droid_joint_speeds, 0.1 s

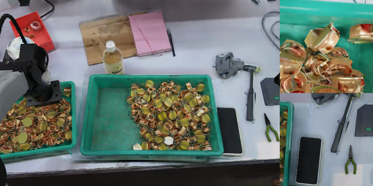R joints -13 77 98 -84 -7 -12, 274 -345 311, 46 2 -89, 0 -100 -2, 93. L joints 0 103 74 -50 -2 -10, 369 306 80, 19 4 -98, 18 -98 0, 34. Camera 24 35 753, 47 -3 -88, -6 -100 0

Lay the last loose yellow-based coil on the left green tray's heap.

[0.00, 0.00, 0.00, 0.00, 0.00, 0.00, 0.00, 0.00, 0.01, 0.00, 0.01, 0.00, 0.00, 0.67]
